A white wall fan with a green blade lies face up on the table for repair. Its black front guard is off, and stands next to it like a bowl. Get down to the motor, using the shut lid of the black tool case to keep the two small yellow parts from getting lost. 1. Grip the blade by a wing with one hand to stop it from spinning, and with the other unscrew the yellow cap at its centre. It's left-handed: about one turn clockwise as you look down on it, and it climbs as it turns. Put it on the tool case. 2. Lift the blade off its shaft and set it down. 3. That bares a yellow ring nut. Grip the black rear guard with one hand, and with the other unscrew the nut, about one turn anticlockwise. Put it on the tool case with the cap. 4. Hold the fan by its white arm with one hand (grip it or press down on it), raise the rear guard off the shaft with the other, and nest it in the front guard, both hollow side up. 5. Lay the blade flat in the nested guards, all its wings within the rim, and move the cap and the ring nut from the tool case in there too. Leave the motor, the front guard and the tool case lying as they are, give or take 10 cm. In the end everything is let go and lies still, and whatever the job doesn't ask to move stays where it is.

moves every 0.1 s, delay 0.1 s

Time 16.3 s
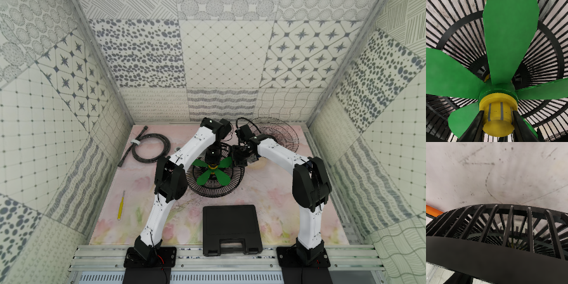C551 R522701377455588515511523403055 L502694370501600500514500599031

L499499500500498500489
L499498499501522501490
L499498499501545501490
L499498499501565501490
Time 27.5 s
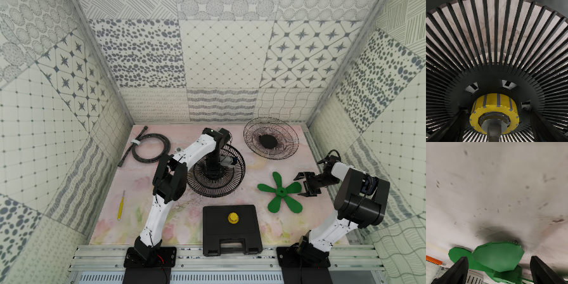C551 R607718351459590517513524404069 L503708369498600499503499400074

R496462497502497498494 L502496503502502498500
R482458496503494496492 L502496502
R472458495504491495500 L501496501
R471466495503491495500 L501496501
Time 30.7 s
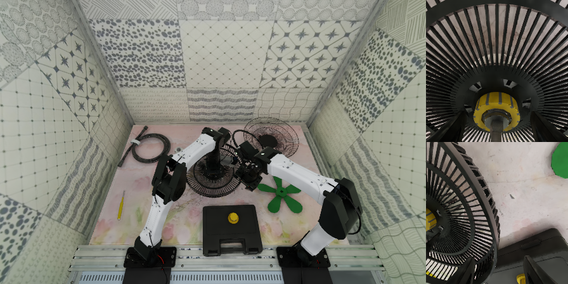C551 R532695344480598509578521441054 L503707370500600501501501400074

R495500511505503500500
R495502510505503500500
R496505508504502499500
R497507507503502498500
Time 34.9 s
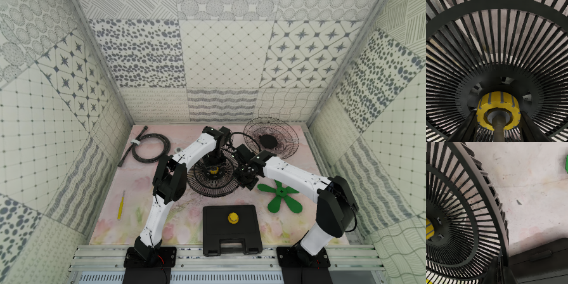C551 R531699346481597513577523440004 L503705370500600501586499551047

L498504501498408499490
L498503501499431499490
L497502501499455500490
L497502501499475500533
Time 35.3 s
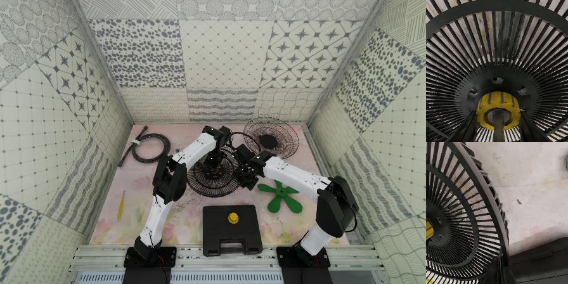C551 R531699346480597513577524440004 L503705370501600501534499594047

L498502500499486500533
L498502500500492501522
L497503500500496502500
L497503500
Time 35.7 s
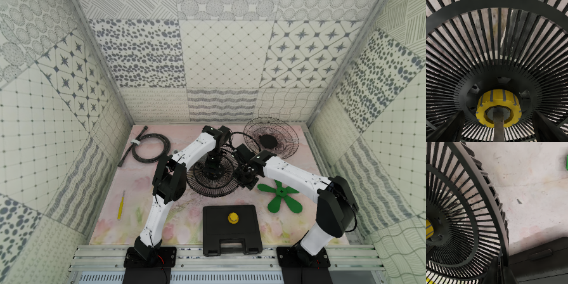C551 R531699346481597513577523440004 L503705369502600500523499597078

L497503500
L497503500500523502500
L497503500501548503500
L497503500501568503500
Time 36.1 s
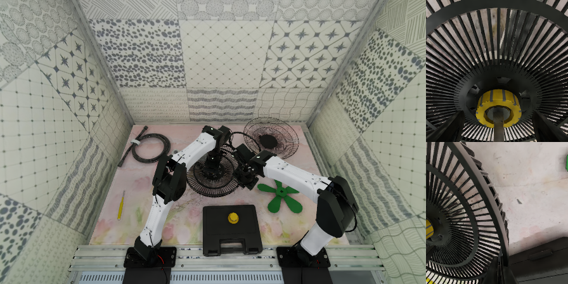C551 R531699346481597513577523440004 L503705369502600500530499595078

L497503500502579503500
L497503500502584503500
L497503500502587503500
L497503500502588503500
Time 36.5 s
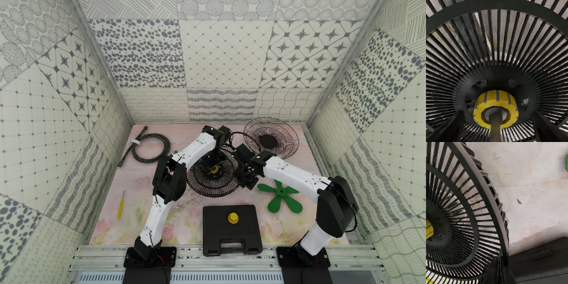C551 R531699346481597513577523440004 L503705370502600500589498545078

L497503500502589503500
L497503500502589503500
L497503500502589503500
L497503500502589503500
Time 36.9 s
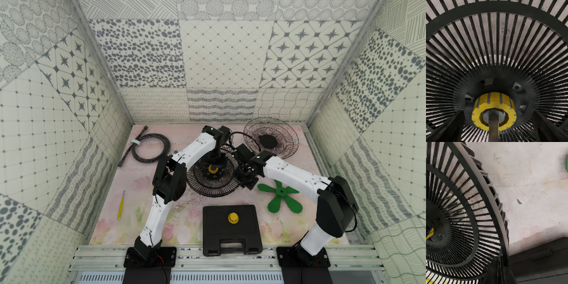C551 R531699346481597513577523441004 L504705370502600501593498465078

L497503500502589503500
L497503500502589503500
L497503499502589503500
L498503499501566503500
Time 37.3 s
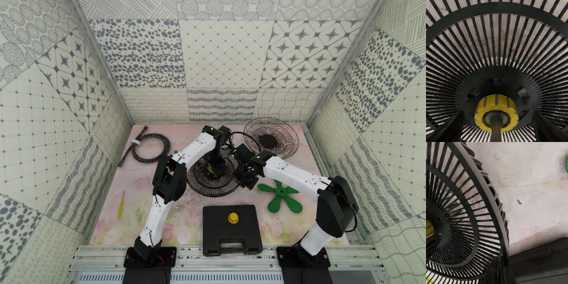C551 R531699346481597514577523441004 L504705370501600501537501407078

L498503499500542502500
L498503499500523502460
L499503499500513501460
L499503499500507501475
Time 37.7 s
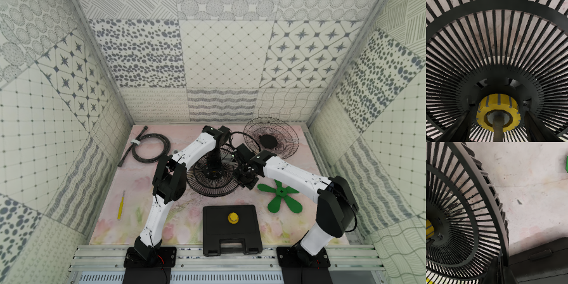C551 R531699346481597514577523441004 L504705370500600502506502400047

L499503499499505500489
L499503499499503500490
L500503499499501500490
L500503499499476500490
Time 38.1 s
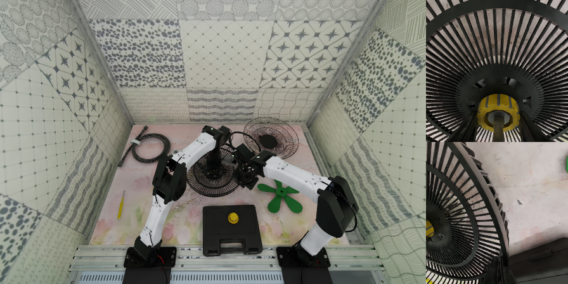C551 R531699347481597514577524441004 L504705370500600502501502400047

L500503499499452499490
L500503499498431499490
L500504499498420498490
L500504499498414498490
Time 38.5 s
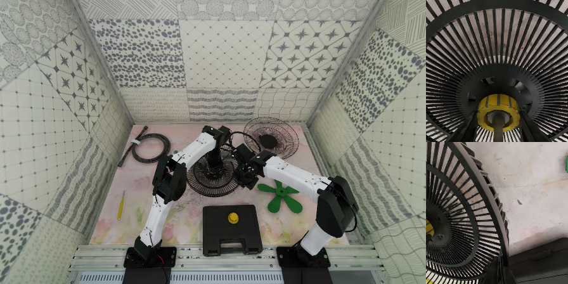C551 R531699347481597514577524441004 L504705371500600502547501412047

L500504499498412498490
L500504499498410498490
L500504498498409498490
L501504498498408498490
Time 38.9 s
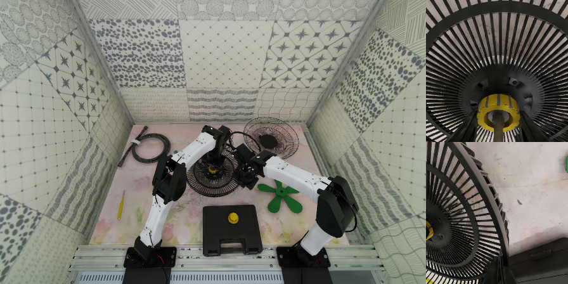C551 R531699347481597514577524441004 L503704371500600502596501471047

L501504498497408498490
L501504499497407497490
L500504499497406497490
L501504498497404497490
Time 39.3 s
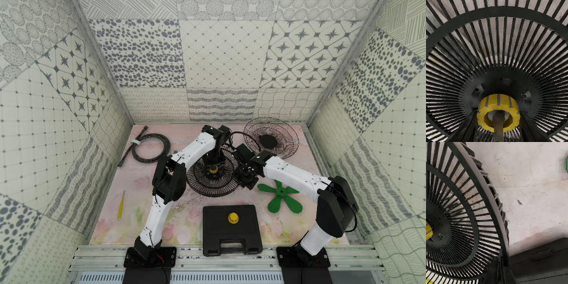C551 R531699347481597514577524441004 L502704371500600502587499549047

L502504498498404497490
L502504498498428498490
L502505499498450498490
L502502500499470499490
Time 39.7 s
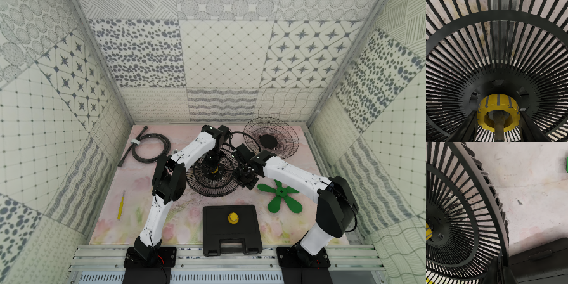C551 R531699347481597514577524441004 L501703370500600502542499591047

L502499500499482499490
L502497500499489499490
L502494500499493499490
L502492500499495499490
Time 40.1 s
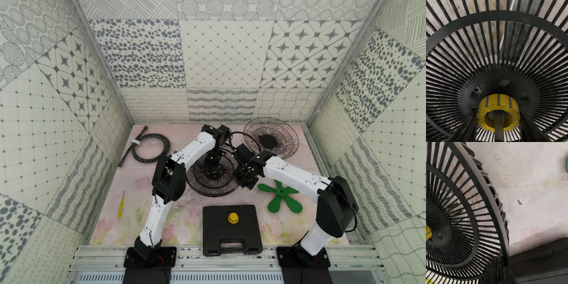C551 R531699347481597514577524441004 L501703370500600501526499597047

L502493499499496499490
L502493499500496499490
L502494499500497499490
L501494499500497500490
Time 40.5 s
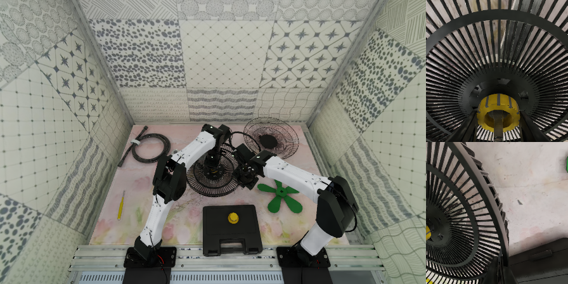C551 R531699347481597514577524441004 L502703370500600501524499597047

L501494500
L501494500
L501496499
L500498499
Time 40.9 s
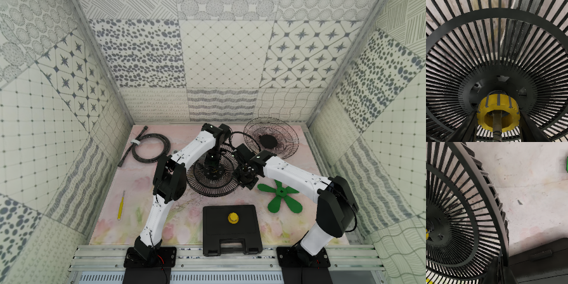C551 R531699347481597514577524441004 L502702370501600501522499597047

L499500498
hold
hold
hold
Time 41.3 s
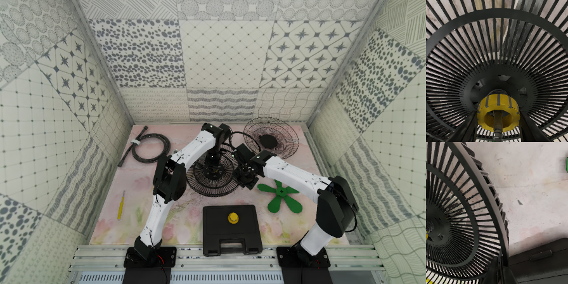C551 R531699347481597514577524441004 L502701370500600500521499598047

hold
L500496500
L500492500501500499490
L500482501
L500475500502500498490
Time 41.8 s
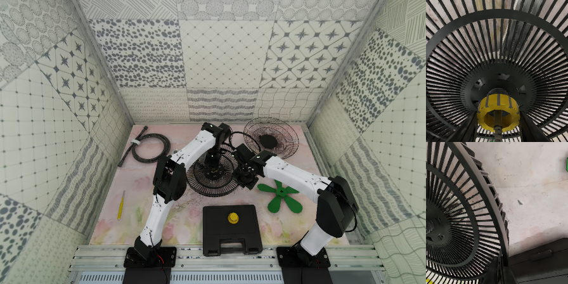C551 R531699347481597514577524441004 L502700370501600501521499598047

L500467499504501497490
L498467496504501497490
L494470485503504498490
L493468477505506497490
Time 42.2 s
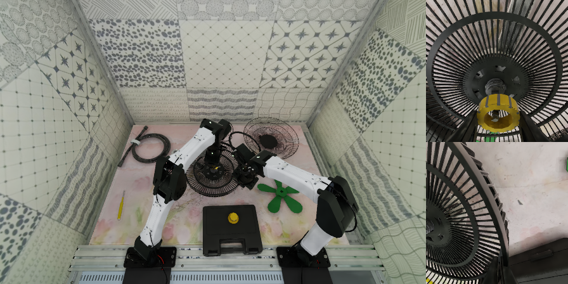C551 R531699347481597514577524441004 L502695370502600502521497598047

L490471465505509497490
L491476459505512497490
L492482459503513498490
L494488462503514498490
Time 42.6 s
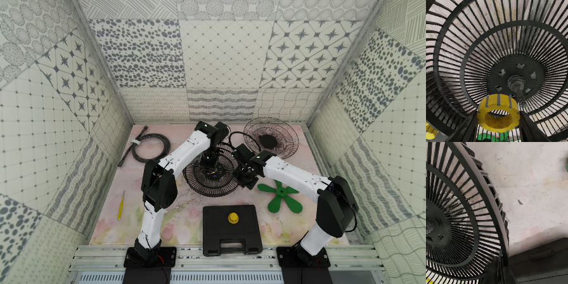C551 R530699347481597514577524441004 L497689357502600502529498596047

L494492464504514498490
L492493461503514498490
L493491460504515498490
L493491461504515497490
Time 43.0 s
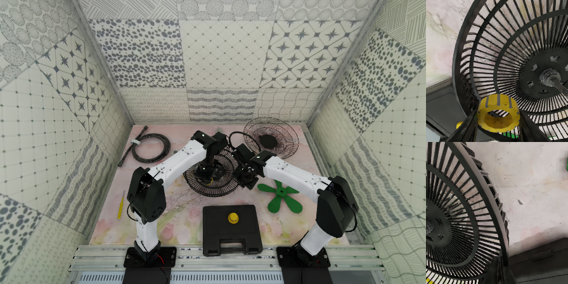C551 R530699347481597514577524441004 L494689344500600500541500591047

L492493461504515498490
L496498460503515498490
L501501460502515498490
L503503465502514498490
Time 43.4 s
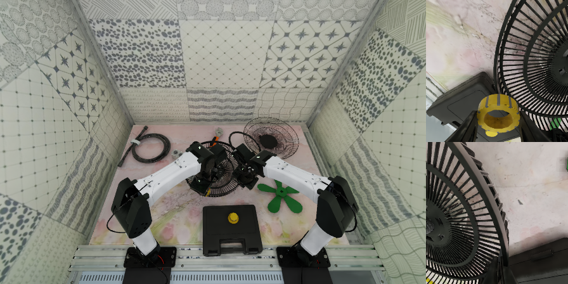C551 R530699347481597514577524441004 L492689330500600499553501585047

L510508467502513498490
L515511468502512498490
L518513469502512497490
L520517472503510497490
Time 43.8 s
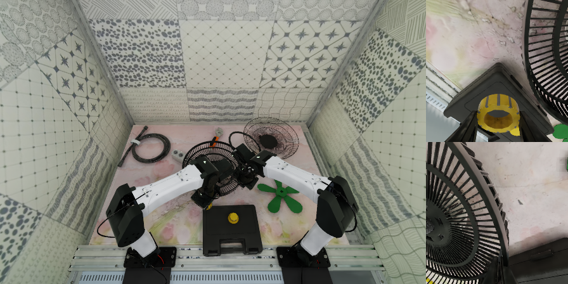C551 R530699347481597514577524441004 L496693318497600498566503575047

L521520475503508496490
L518516482503505496490
L515518489502502496490
L512522493502501496490
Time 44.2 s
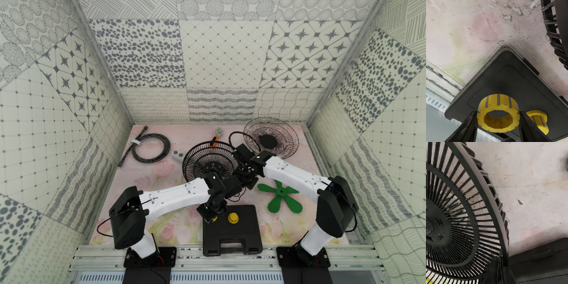C551 R530699347481597514577524441004 L500698311498600498571503570047

L508526495
L506526496
L505516500501500497490
L505508501502500497490
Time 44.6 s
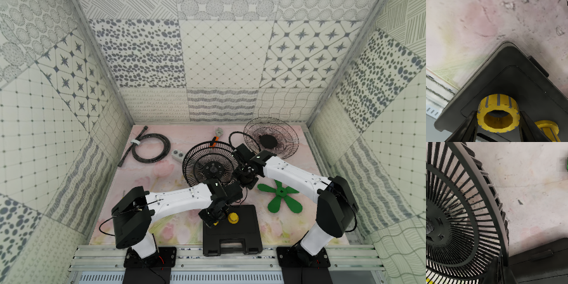C551 R530699347481597514577524441004 L501706309498600499572502570047

L504504501
L502503500
L501503499
L500503499
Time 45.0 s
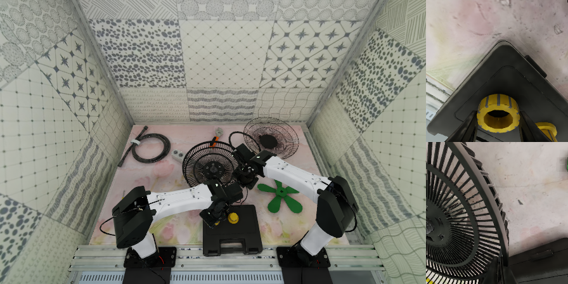C551 R530699347481597514577524441004 L502706310500600499571500570047

L500502499501500499521
L500501500501500499521
L500500500500500499515
L500498501
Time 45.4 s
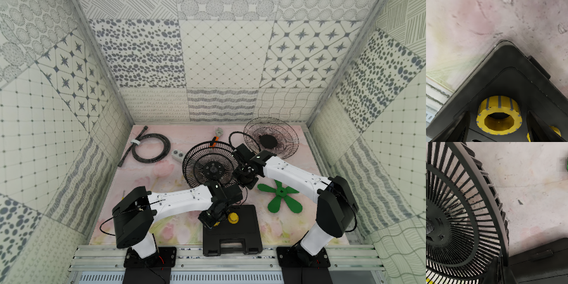C551 R530699347481597514577524441004 L502708309500600499572500570066

L501497501
L500497501
L500494501
L500492501
L500483501
L499475501
L493465507500500499488
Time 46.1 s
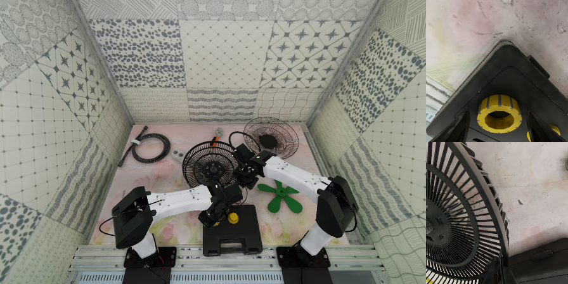C551 R530699347481597514577524441004 L502706310500600500572500570066

L486461511500500499488
L474465517500500500482
L467471522499500500489
L468479520499501500494
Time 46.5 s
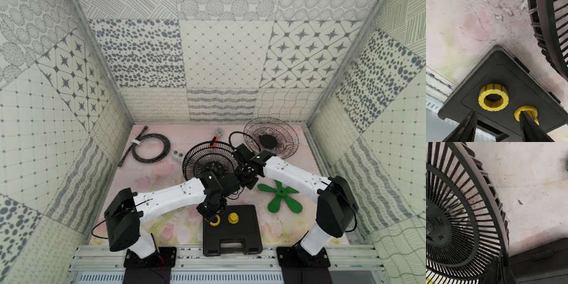C551 R530699347481597514577524441004 L498695315504600502569496572045

L470484523498502500489
L473487526499503499489
L473488530499503498494
L474489532500503497489
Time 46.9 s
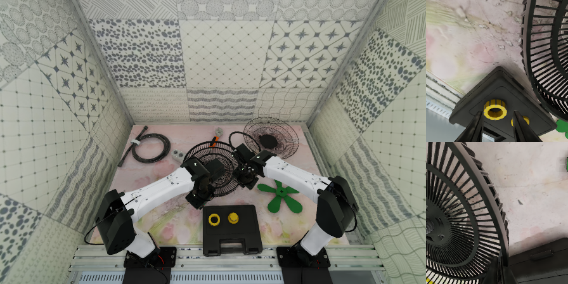C551 R530699347481597514577524441004 L489692323504600501567497574034

L476490533500504496490
L477492534500505496494
L486494524500505497500
L487498525499505498489
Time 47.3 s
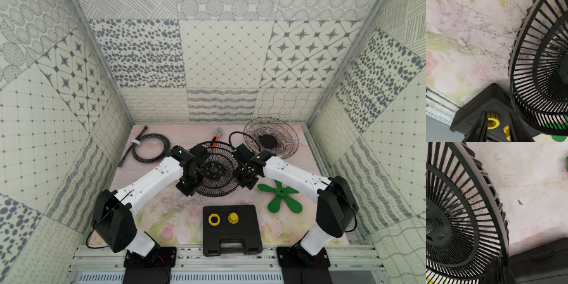C551 R530699347481597514577524441004 L479689336508600503565493576024

L486500528498505498489
L481500536498503497494
L485500527499503498500
L488501526499504498493
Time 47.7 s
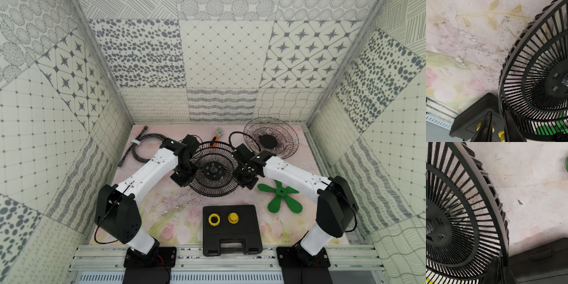C551 R530699347481597514577524441004 L473689345509600502564492576014

L488502529499504497493
L485502539499503497500
L481504544500501497496
L484505543500502497500
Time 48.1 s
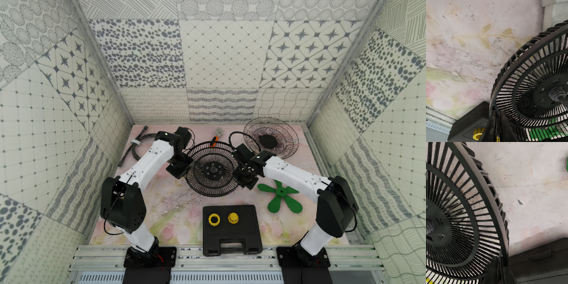C551 R530699347481597514577524441004 L468690356511599502564491576000

L486505542499503496500
L492504529499503497500
L491505529499503497500
L490506530498502497500
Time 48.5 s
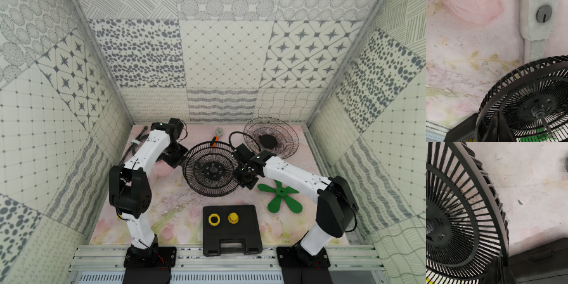C551 R530699347481597514577524441004 L464691366513599503563489577000

L488506540499502496500
L489507530499501497500
L489511527498502497500
L490512528498502497500
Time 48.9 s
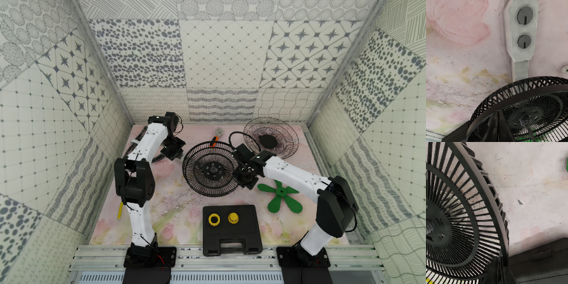C551 R530699347481597514577524441004 L459692377516599504562487577000

L490514537498502496500
L488523538498501497500
L488528534497501497500
L491527526497501498500
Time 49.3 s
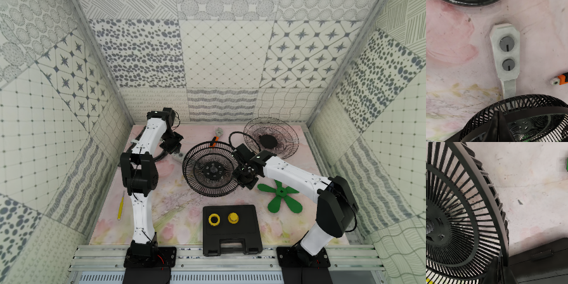C551 R530699347481597514577524441004 L456697390518598504562485577000

L495527519498502498500
L497526514498502498500
L497525512
L498521512
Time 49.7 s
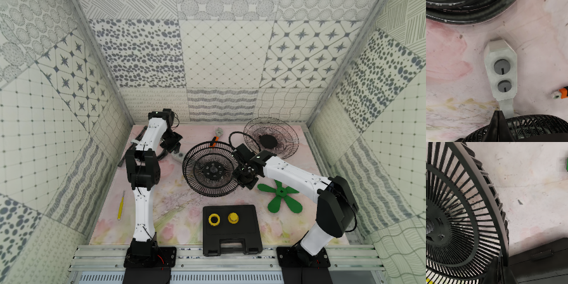C551 R530699347481597514577524441004 L455703394519598502562487577000

L498520510
L499518508
L499519507
L499521504
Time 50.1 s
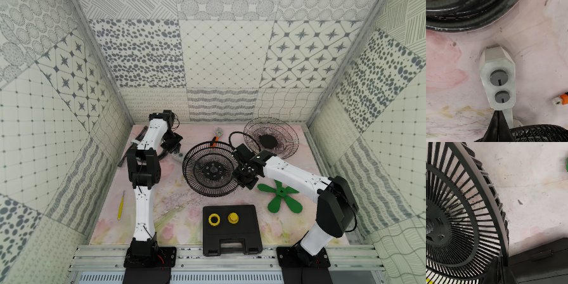C551 R530699347481597514577524441004 L455707396519598502563486577000

L499520504
L499518503
L498519503
L498519503
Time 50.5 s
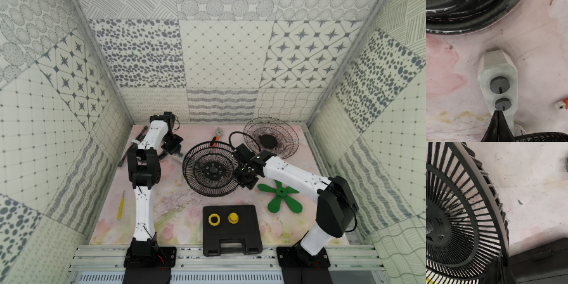C551 R530699347481597514577524441004 L455709396519598503563486577000

L499516503
L499514502
L499512502
L499512501
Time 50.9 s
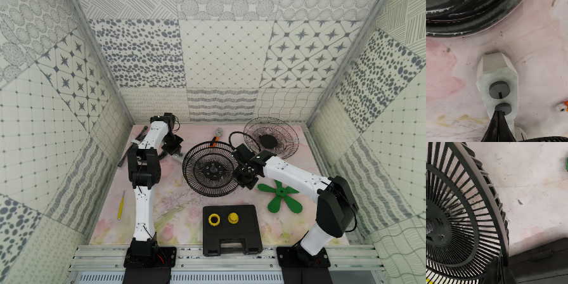C551 R530699347481597514577524441004 L455710396519598503563485577000

L499512501
L499511501
L498511500
L499509500
L499506500
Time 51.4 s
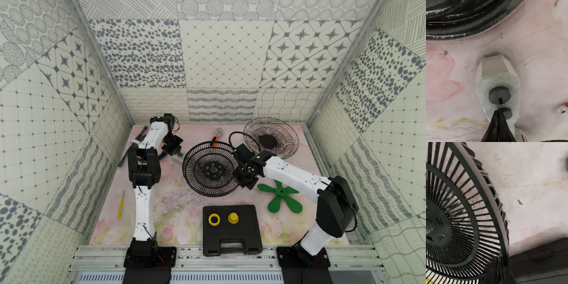C551 R530699347481597514577524441004 L455712397520598503563485576000

L500506499
L500506499
L500506499
L500506499
R501498499 L500506499
R500495499 L500505499
R500488499 L500506499
R501481500 L500506499
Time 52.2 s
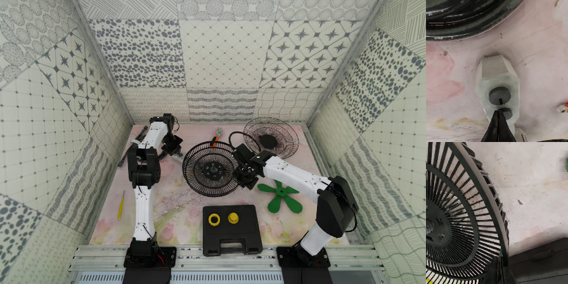C551 R531699346481597514577524441004 L455712397521598503563484576000

R501470500 L500506499
R501462501 L500506499
R501456501 L500506499
R502453501 L500506499
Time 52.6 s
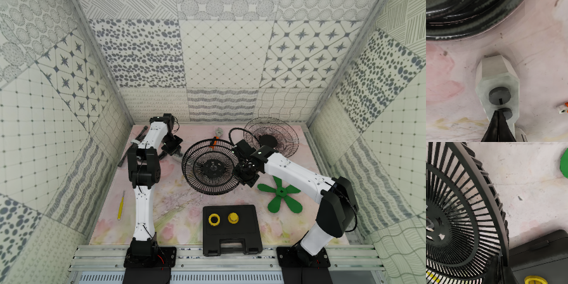C551 R530690347481597513577523441004 L455712397521598503563484576000

R511458504501504500497 L500506499
R521464507500507499497 L500506499
R533478513499512498497 L500506499
R540484517499515499497 L500506499
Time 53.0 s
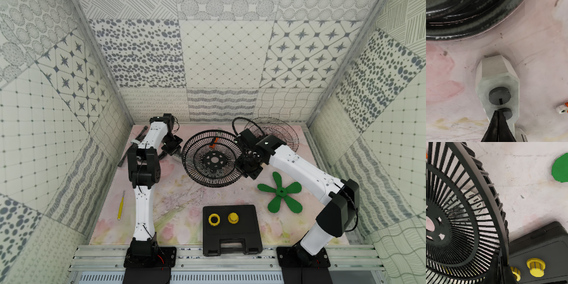C551 R534679350481597515573524437004 L455712397521598503563484576000

R536489517500515499497 L500506499
R535489519501515500497 L500505499
R534489522503515501497 L500505499
R536489525503516501497 L500506499
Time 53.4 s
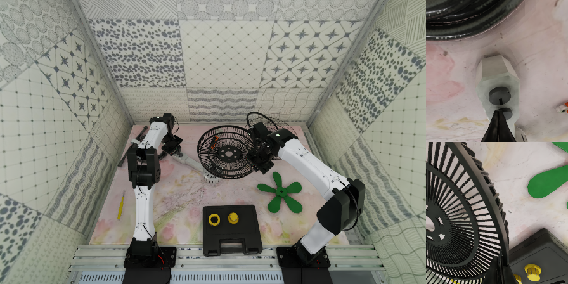C551 R546679356486598515562521424004 L455712397521598503563484576000

R525489520503512501497 L500506499
R524491521504512501497 L500503499
R525495524503513501497 L500501499
R531499528503515501497 L500498499
